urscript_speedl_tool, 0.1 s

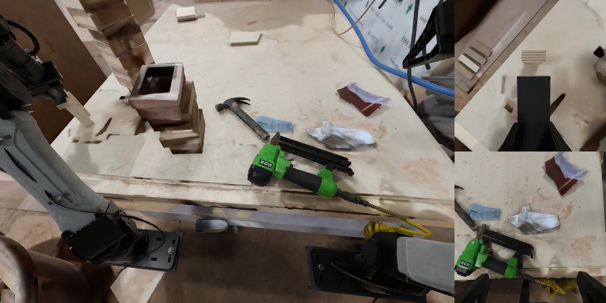R 335 156 270, 4 89 45, 99 1 -11, 92. L -548 317 451, -22 94 25, 79 2 61, 29. Camera 460, -4 82 57, 100 5 0

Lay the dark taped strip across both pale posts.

speedl(in_tool([0.000, 0.000, 0.000, 0.00, 0.00, 0.00]), a=5) # right
rq_move(0) # right
speedl(in_tool([0.000, 0.000, 0.000, -0.02, 0.00, 0.01]), a=5) # left
rq_move(206) # left
